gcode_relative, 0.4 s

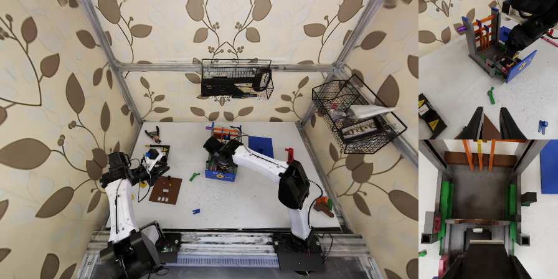R 352 -1 133, 49 -9 -87, -15 -99 2, 44. L 247 265 242, 57 -70 -43, -78 -63 0, 20. Camera -127 70 889, 63 1 -78, 1 -100 -1

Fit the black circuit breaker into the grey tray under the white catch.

T1 G91 G1 X0.5 Y4.3 Z-17.9 A-0.2 B-0.4 C0.1 S0.0
T2 G91 G1 X0.0 Y0.0 Z0.0 A0.0 B0.0 C0.0 S20.3
